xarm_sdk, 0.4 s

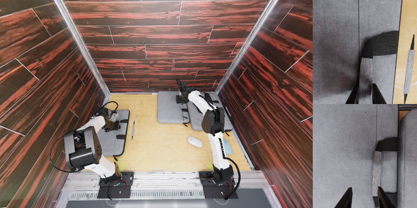R 550 -150 97, 43 1 -90, 0 -100 -1, 41. L 325 365 47, 27 -17 -95, 2 -98 19, 18. Camera -46 59 801, 63 0 -78, -1 -100 -1
right.set_servo_cartesian([549.6, -150.5, 97.3, -179.2, -25.6, -0.1])
right.set_gripper_position(368)
left.set_servo_cartesian([324.6, 364.9, 47.3, 168.7, -15.3, 4.4])
left.set_gripper_position(160)

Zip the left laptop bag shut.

right.set_servo_cartesian([562.1, -172.7, 90.7, -179.8, -23.9, -2.6])
right.set_gripper_position(377)
left.set_servo_cartesian([325.9, 361.4, 45.2, 167.7, -15.3, 3.7])
left.set_gripper_position(0)
